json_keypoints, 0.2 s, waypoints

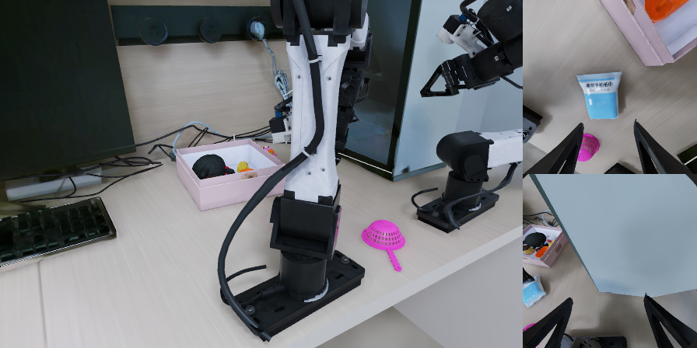R 111 -253 230, 83 -2 -55, 0 -100 3, 92. L 168 23 87, 14 13 -98, 64 -77 -1, 63. Camera -304 495 377, 75 -53 -41, -58 -82 0
{"right": {"points": [10.6, -251.0, 296.4, 110.8, -197.3, 228.5, 110.6, -309.0, 232.0]}, "left": {"points": [150.7, 7.8, 205.1, 194.2, -8.9, 87.1, 141.5, 54.9, 87.6]}}

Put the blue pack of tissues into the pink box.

{"right": {"points": [10.6, -251.0, 296.4, 110.9, -197.3, 228.6, 110.7, -309.0, 232.1]}, "left": {"points": [140.4, 11.6, 196.0, 186.1, -1.6, 78.2, 129.1, 59.4, 78.9]}}
